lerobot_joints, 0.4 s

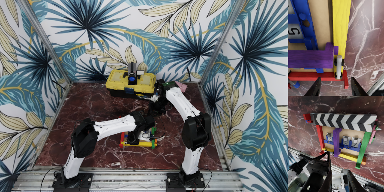R joints 19 108 99 -80 -28 19, 311 -112 176, -15 45 -88, -4 -89 -45, 23. L joints -60 121 97 -74 -7 31, 206 -4 68, 2 19 -98, -100 4 -2, 48. Camera -109 -63 898, 62 -1 -79, 0 -100 2
{"right_j1.pos": 19.1, "right_j2.pos": 107.6, "right_j3.pos": 98.6, "right_j4.pos": -79.7, "right_j5.pos": -27.8, "right_j6.pos": 19.4, "right_grip.pos": 25, "left_j1.pos": -59.6, "left_j2.pos": 121.4, "left_j3.pos": 97.3, "left_j4.pos": -74.1, "left_j5.pos": -7.3, "left_j6.pos": 31.3, "left_grip.pos": 53}

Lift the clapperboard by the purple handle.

{"right_j1.pos": 19.1, "right_j2.pos": 107.6, "right_j3.pos": 98.6, "right_j4.pos": -79.7, "right_j5.pos": -27.8, "right_j6.pos": 19.4, "right_grip.pos": 26, "left_j1.pos": -59.8, "left_j2.pos": 120.7, "left_j3.pos": 98.9, "left_j4.pos": -77.2, "left_j5.pos": -6.9, "left_j6.pos": 30.7, "left_grip.pos": 53}
